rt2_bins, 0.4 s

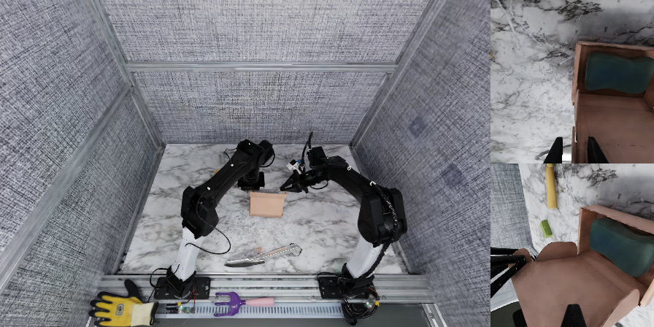R 339 -88 152, -3 81 -58, 0 -58 -82, 0. L 324 50 163, 4 0 -100, 1 -100 0, 20. Camera -124 72 881, 64 0 -77, 0 -100 0

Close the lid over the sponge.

0 128 128 130 128 127 128 255 128 130 161 130 88 128 199
